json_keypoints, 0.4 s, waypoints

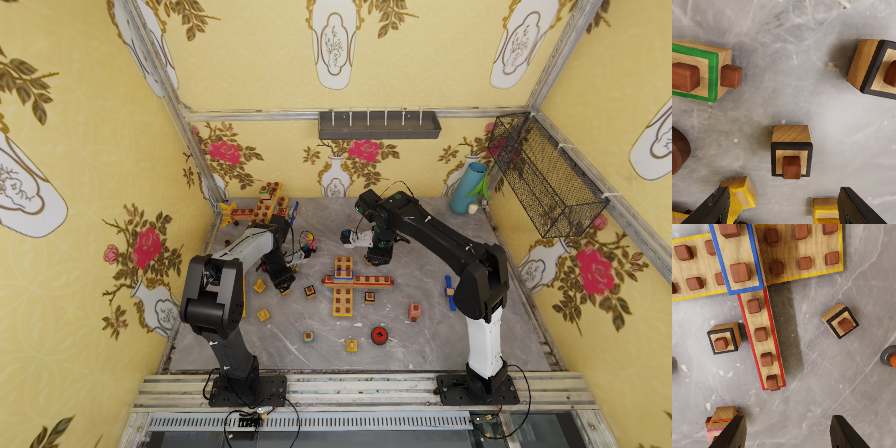R 333 -56 169, 10 6 -99, 98 -20 8, 47. L 310 248 75, 1 0 -100, -84 -54 -1, 63. Camera -141 58 882, 65 1 -76, 0 -100 -2
{"right": {"points": [321.4, -63.3, 287.9, 300.4, -49.4, 165.8, 365.8, -62.7, 171.5]}, "left": {"points": [309.0, 248.7, 194.5, 275.3, 225.7, 74.2, 345.5, 270.8, 74.8]}}

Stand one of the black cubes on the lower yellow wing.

{"right": {"points": [321.4, -63.3, 287.9, 300.4, -49.4, 165.8, 365.9, -62.7, 171.5]}, "left": {"points": [305.5, 248.0, 191.0, 270.1, 226.5, 70.9, 340.0, 271.8, 71.1]}}
